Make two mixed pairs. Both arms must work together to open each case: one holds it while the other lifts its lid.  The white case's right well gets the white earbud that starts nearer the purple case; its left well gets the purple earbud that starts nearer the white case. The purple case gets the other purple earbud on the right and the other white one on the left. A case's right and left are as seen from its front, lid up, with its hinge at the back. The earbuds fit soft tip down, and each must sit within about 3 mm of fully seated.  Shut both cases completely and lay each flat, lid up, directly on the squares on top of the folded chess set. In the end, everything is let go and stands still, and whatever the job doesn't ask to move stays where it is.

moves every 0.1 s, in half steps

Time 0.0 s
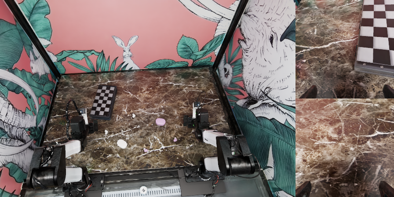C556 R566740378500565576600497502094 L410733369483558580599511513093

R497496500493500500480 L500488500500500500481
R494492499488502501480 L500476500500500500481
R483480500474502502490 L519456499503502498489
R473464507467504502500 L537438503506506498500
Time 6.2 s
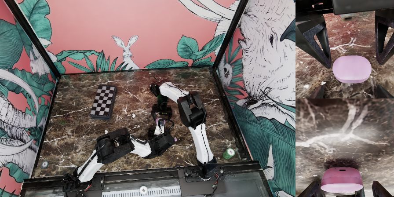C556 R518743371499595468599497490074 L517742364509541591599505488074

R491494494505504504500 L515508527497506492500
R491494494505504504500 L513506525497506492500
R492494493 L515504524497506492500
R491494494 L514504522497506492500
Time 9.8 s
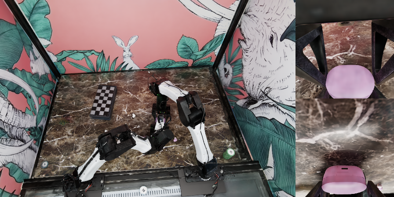C556 R517741371499594466600498491059 L519742370511540591599500488057

R501490522 L501512492497504502500
R501492522 L501512492497504502500
R501492522504504502500 L500512490495504504500
R500494520506504501500 L500512490495504504500
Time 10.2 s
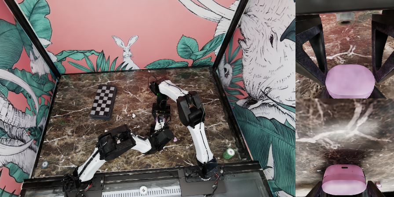C556 R517741372499594465600498491059 L519742370511540591599500488057

R501494519507504502500 L500512490495504504500
R501496519507504502500 L500510493497504502500
R501496519507504502500 L500510493
R501496519507502502500 L498510494
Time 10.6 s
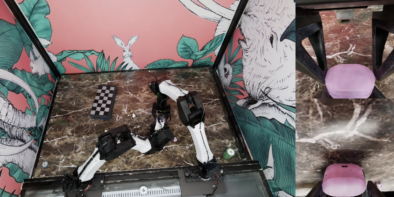C556 R517740372498593464599498490059 L519743370511541591599500488057

R500496517506502501500 L498508494
R499496516506502501500 L499506496
R499498513 L500502497
R501502504
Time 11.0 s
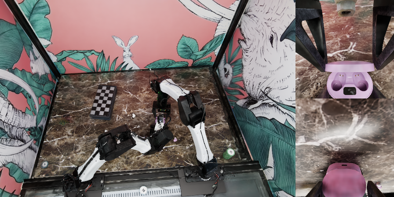C556 R517739374497594467599500488059 L518743369511542590599501487057

R500504500
R499504498
R500504497
R500504497
R500504497
R500504497
R500504497
R502504499
R503504498
R500502497499500498515 L502500499501500502517
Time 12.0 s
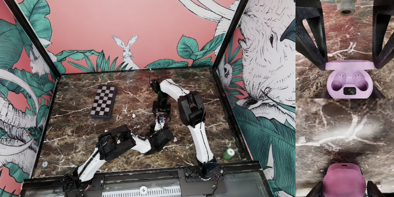C556 R517739375496595468599500488062 L518743369512542590599501487059

R500502497499500498515 L502500499501500502517
R504498495499498498509 L499498498500500500512
R507494490 L489496506
R510472497502500496500 L482478493
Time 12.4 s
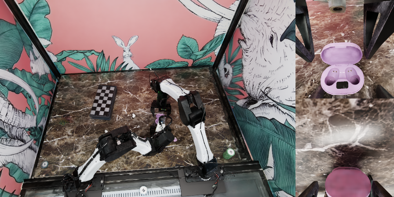C556 R516740377495595470599501487073 L520743367514542590599501484073

R515452504509500496500 L482460479498496501500
R542436506519498496500 L473444473488498507500
R568424502528494497500 L467428479479500508500
R589432489532490499500 L456426498476500505500
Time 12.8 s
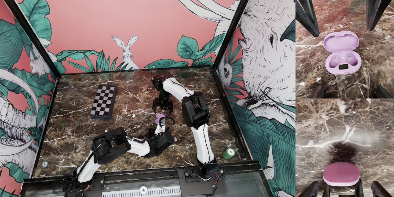C556 R521733378496598481599501487073 L518741360515552584597506478074

R601454482532486499500 L447428509475498503500
R602478480529482499500 L437442516475496503500
R567492486520482497500 L448458521482494503500
R561496482522482499500 L439462518481496501500
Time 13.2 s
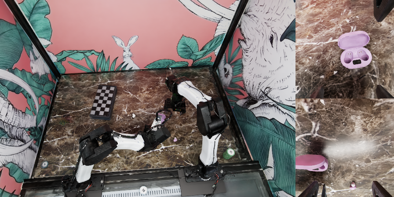C556 R536729376497600494599503490073 L511736359514565575596508474074

R563498474527480500500 L429460515481498501500
R577498456530478500500 L416452517478498501500
R574494455534478502500 L412446522480500500500
R564496463538478502500 L413450520481502501500
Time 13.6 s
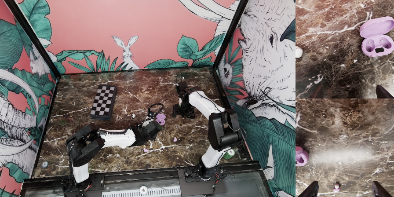C556 R547729368495600507600505496073 L499735359513576563595508471074

R555504460536476501500 L406460514479504505500
R537506473526480498500 L433464514487502502500
R527508473526482498500 L433466514487504502500
R523512468529482499500 L427468512487504502500
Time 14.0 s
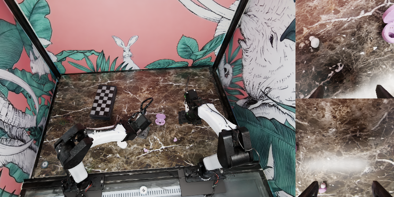C556 R553730362494597521600506503073 L488734358511585551594508467074

R528516447530480500500 L409468515485504503500
R522508462524484499500 L429464518492502503500
R509508468527484500500 L432466515492504503500
R498514467527482500500 L425472513488506504500
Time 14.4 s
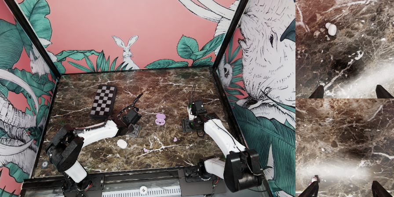C556 R556732355491594534599506509073 L476734358510591541593507463074

R496522451530482500500 L409474515485506506500
R495514466524484499500 L426472517491502504500
R483514470526484498500 L428476511489506506500
R471516471529484499500 L424478511488508507500
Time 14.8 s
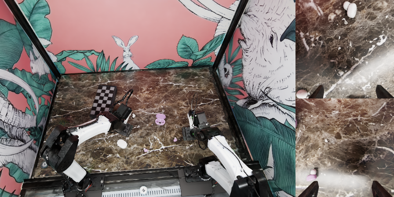C556 R555734347488588546598505518073 L464735357507596528591505460074

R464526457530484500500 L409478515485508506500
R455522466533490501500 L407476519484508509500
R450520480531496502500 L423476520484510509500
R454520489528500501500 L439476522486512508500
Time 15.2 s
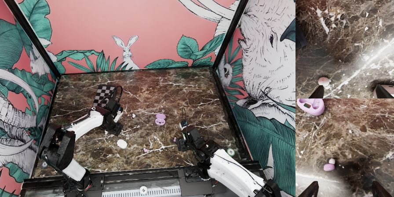C556 R545738339480581555595502533073 L451736356503599514590503456074

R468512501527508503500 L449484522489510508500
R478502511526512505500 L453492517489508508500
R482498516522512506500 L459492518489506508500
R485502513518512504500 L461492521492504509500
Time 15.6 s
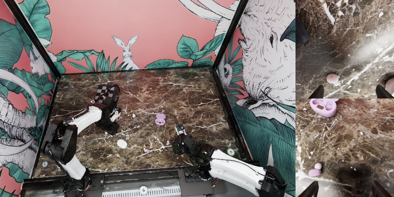C556 R540739338479576562594500533073 L446738356501600503587501451074

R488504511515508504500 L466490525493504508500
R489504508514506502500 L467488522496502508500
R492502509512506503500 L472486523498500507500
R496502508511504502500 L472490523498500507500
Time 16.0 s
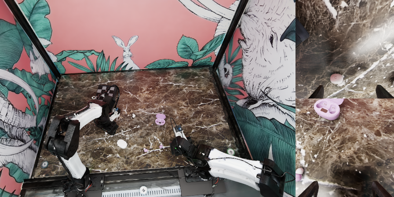C556 R538740338479573564595500532073 L444739355499600496585499448074

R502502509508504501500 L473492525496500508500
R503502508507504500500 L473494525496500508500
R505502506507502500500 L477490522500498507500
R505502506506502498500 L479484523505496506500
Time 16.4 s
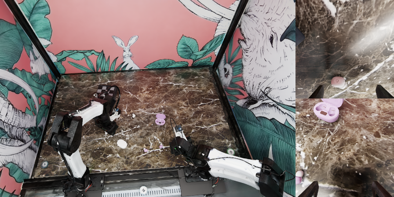C556 R538740339479572566595500530073 L443741355497599490584497446074

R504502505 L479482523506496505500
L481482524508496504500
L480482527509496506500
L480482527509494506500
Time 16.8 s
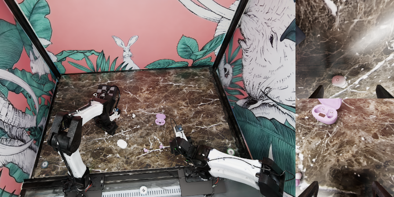C556 R538739340480571568596499529073 L442741356497600490584497447074

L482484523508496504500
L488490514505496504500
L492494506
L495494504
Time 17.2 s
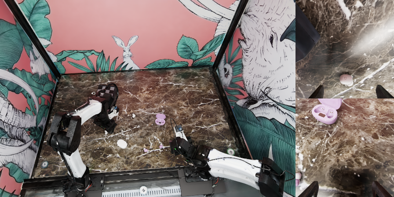C556 R538739340480571568596499529073 L441740358496600492585499448074

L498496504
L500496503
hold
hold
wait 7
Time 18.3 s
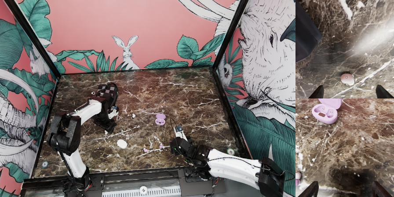C556 R538740340480571568596498530073 L441739358496600493585500448074

hold
hold
hold
R488498494501498502462 L500500500500500500462
R476494488503498500462 L500500500500500500462
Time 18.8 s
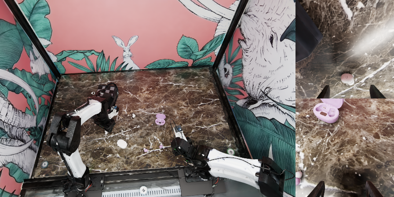C556 R537740339479571567595498532046 L441739358496600493585500448046

R453490480507498502481 L500500500500500500480
R439482481509502506500
R438468493512508513500
R438462503514512519500
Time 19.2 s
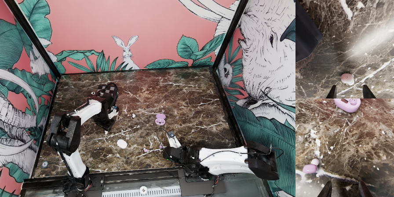C556 R530743333479573565592492538036 L441739358496600493585500448037

R446468505514512519500
R450472502513510518500
R454474502511508519500
R461476504510508517500
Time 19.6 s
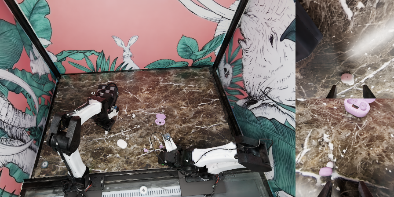C556 R525742331477570568592493538036 L441739358496600493585500448036

R465474506509508516500
R468476507508506514500
R469478505509506513500
R471480504509504513500
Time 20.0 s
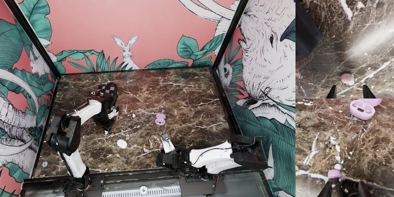C556 R522742330476568569592494538036 L441739358496600493585500448036

R470482503509504513500
R475480506509504513500
R479478508507506512500
R484478509506506511500
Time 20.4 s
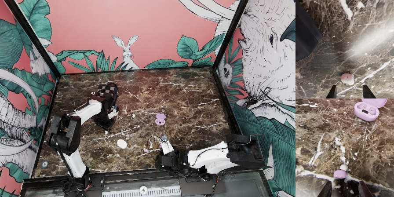C556 R520742330474566570592495539036 L441739358496600493585500448036

R487480509504506509500
R489480508505506506500
R489482508505506506500
R490484507504506505500
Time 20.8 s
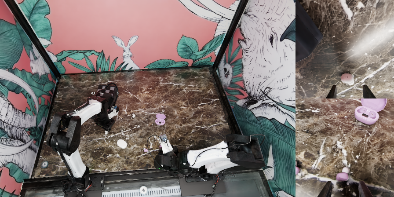C556 R518741331473564572593497537036 L441739358496600493585500448036

R496492505
R501496502
R504500502
R504502499
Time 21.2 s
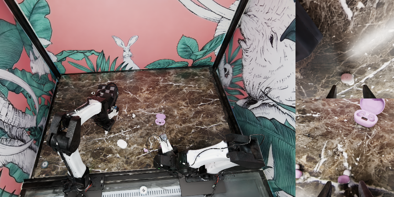C556 R517740331473563573593498536036 L441739358496600493585500448036

hold
hold
hold
hold
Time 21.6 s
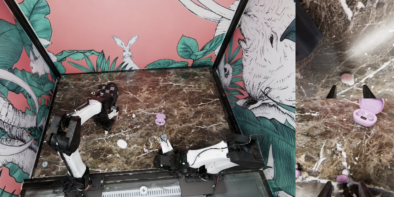C556 R518740331474564573593498536036 L441739358496600493585500448036

hold
hold
R495508504 L498508501500498500500
R490514507 L497514502500494500500
R489520508 L497522502500494500500
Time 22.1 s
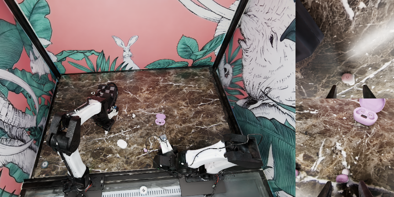C556 R518741331475564573593496536036 L440739359496600493586500449036

R488520507 L497528500500494500500
R488520507 L498532497
R491522504 L497536492
R497522502 L497536490494496502500
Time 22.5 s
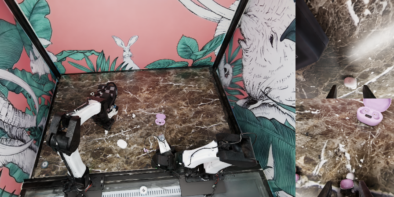C556 R515743332474563573593497535036 L440740360496600496587501450036

R501524502 L499538488494496502500
R506526501 L498542487494496502500
R507524500 L497542485491498502500
R507518500 L497536485491498502500
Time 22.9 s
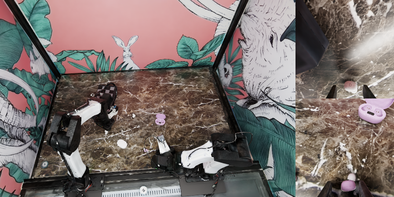C556 R515745332474563573593497535036 L440742360497600496587501451036

R506512501 L498532487491500502500
R507512500 L498528487494500502500
R509512498 L498528484492500503500
R510514497 L498528484491500502500
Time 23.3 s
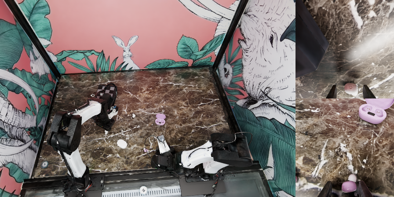C556 R515746333474563573593498535036 L440743360496600496587501451036

R509512498 L497524485492500503500
R503508498 L498516491
R499504498 L500506497
R498504497
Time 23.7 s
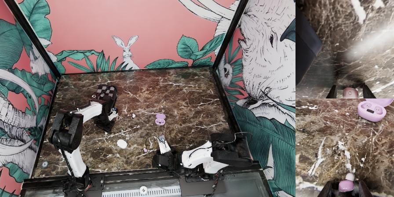C556 R516747333473563573593498536036 L440745359496600493588500452036

hold
hold
hold
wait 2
R501498502500500500495 L499498498500500500495
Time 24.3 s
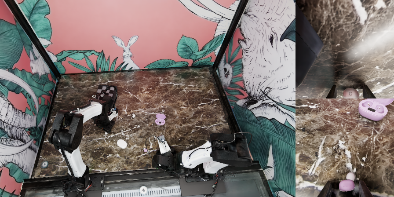C556 R516747332473564572593498536035 L440745359495600493588501452035

R501498502500500500495 L499498498500500500495
R500498500500500500493 L499498498499500498493
R500498500501500502493 L500500497499500498493
R500494500501500502493 L502494499499500498493
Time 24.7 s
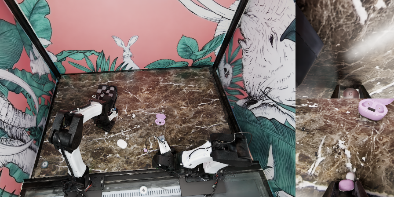C556 R516747332473564572593498536026 L440745359495600493588501452026

R500492500501500502493 L503490498499500498493
R507476502496506505493 L507474500503506490493
R512464503492512506493 L510458500507510485493
R525464507484524509495 L524450505513518473495
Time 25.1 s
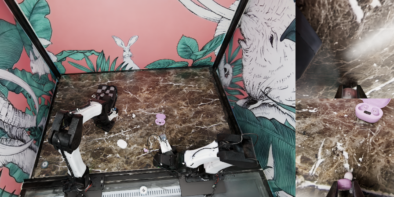C556 R517744333473564572594501534019 L440744359497600494587500450019

R530468510477532512500 L536448508517524463500
R538478514471538514500 L556456511520530456500
R541484515469540515506 L571466515522534452506
R536486516467540517500 L591468522523536451500
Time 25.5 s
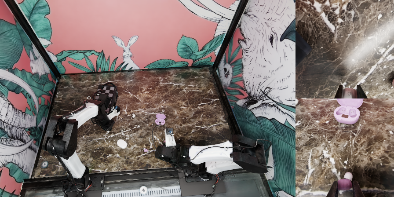C556 R523740337481570568598513514019 L446739359514599500579489440019

R529486516469538518500 L605464527525538449500
R516488511475526513500 L586466526522530459500
R511488512476524515500 L589466526523528461500
R509486516476526515500 L594464530525528459500
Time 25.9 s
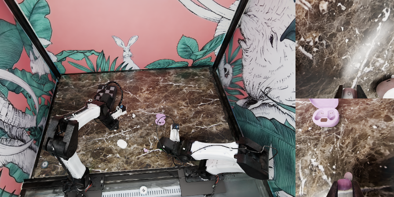C556 R527739340488578562598519495019 L456737360529596503569481430019

R503484515479522515500 L587466528523526463500
R501480519480524517500 L596466526524528462500
R503482520479524518500 L601466530525530459500
R501482522480524517500 L596470529523528463500
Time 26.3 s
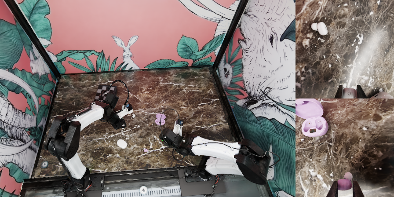C556 R530738344491582556594525478019 L468735362542590506557479421019

R499482526479524518500 L600472531523530461500
R498484524476526518500 L605468534525530459500
R495484521477522517500 L599464536526528461500
R496484525477524517500 L606458539529530459500
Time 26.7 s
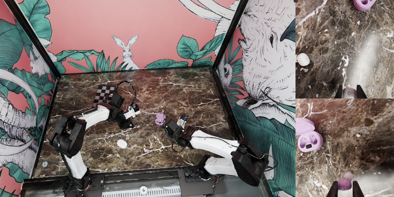C556 R531736349492587549588529462019 L479736363553584505546477414019

R495486526476526518500 L611454543532534456500
R493486525479522515500 L598454542530530460500
R492486526477526519500 L603454538531532457500
R491484529474530522500 L608452539533536453500
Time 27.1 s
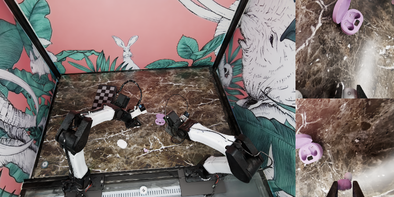C556 R532735355492591541579531447019 L490735365564577505532479408019

R489486523480524517500 L591454535529530459500
R488486524479526518500 L591454532532534456500
R488488524474528519500 L590450531536536454500
R484488532469534523500 L595452532539542449500
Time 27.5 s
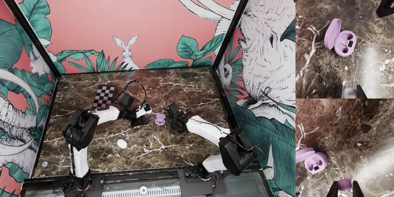C556 R532734360490594532567530433019 L500736368574567502518483403019

R484488536469540523500 L593454528540546446500
R479490528468540524500 L579456523541546445500
R476492525468540524500 L568456522544546445500
R474494519466540525500 L555454517540540450500
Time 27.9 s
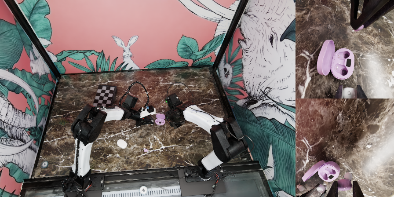C556 R530734367486596522549526417019 L508738369584554495499492400019

R472494516466542525500 L543452515537536456500
R468496511466542525500 L532448513530526463500
R466498508465540523500 L528446511524520472500
R473498500473530517500 L523450511519514476500
